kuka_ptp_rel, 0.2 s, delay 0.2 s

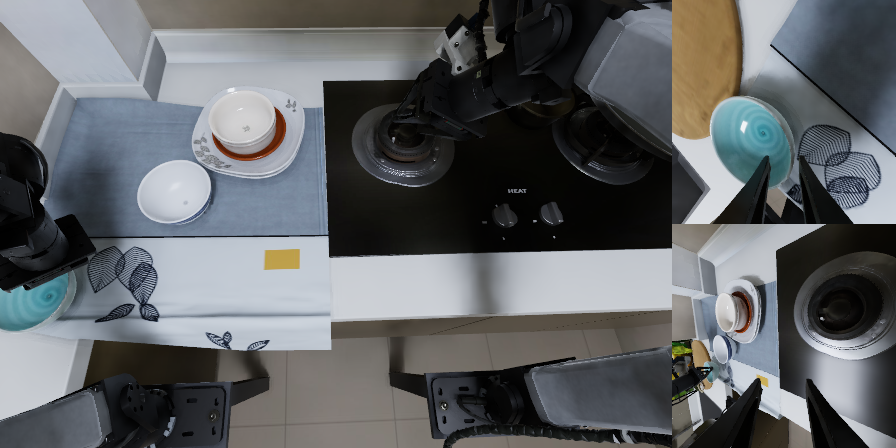R joints 7 95 79 -49 -27 19, 379 -130 168, 32 49 -81, -2 -85 -52, 46. L joints 21 82 46 -46 -23 -15, 206 399 58, -3 40 -91, 60 -72 -34, 31. Camera 61 -1 543, 39 -3 -92, -4 -100 2

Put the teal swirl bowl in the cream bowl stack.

R: GRIP(46.4)
L: PTP_REL {A1 -0.31, A2 0.04, A3 -0.11, A4 0.25, A5 -0.35, A6 -0.30}
L: GRIP(20.0)
